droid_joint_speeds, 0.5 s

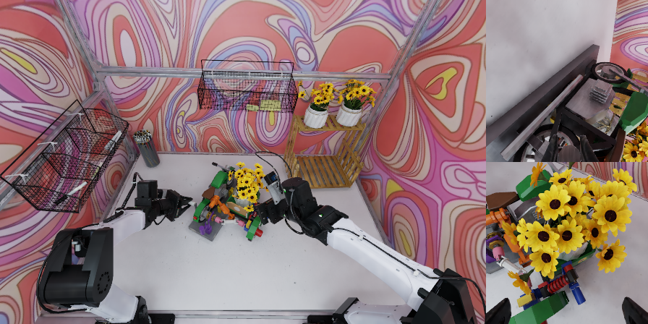R joints 35 75 57 -20 0 0, 325 -82 199, 65 45 -62, 57 -82 0, 93. L joints 1 91 45 2 38 -70, 387 213 97, 58 -60 -55, 51 -26 82, 17. Camera -90 15 818, 70 -1 -72, 0 -100 2

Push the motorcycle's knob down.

[0.00, 0.00, 0.00, 0.00, 0.00, 0.00, 0.00, -0.05, 0.13, 0.09, 0.08, -0.06, -0.06, 0.88]
